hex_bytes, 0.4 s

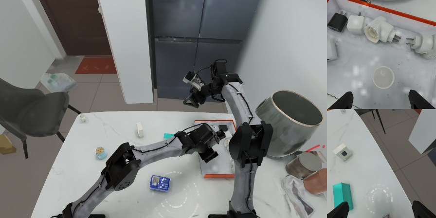R 120 607 588, -66 67 34, 47 1 88, 84. L 224 761 383, 63 74 24, 37 -1 -93, 75. Camera 846, -1 77 64, 100 1 0

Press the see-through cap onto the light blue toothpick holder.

8027FF8068008008001547F48027E87FD8047F72EF
